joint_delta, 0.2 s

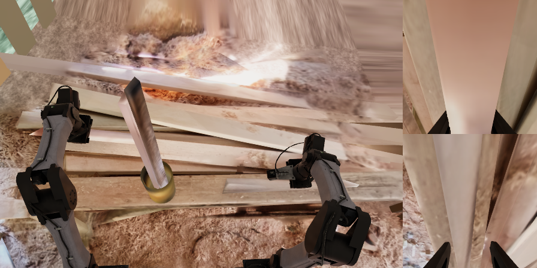R joints -19 97 67 -52 2 -109, 310 -405 70, 12 -6 -99, 99 1 12, 50. L joints 8 127 116 -63 -2 -77, 490 381 103, 25 8 -97, 97 -9 24, 45. Camera 8 5 979, 48 -7 -88, -4 -100 6

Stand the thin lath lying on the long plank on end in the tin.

R500500500500500500499 L511466541455505531455
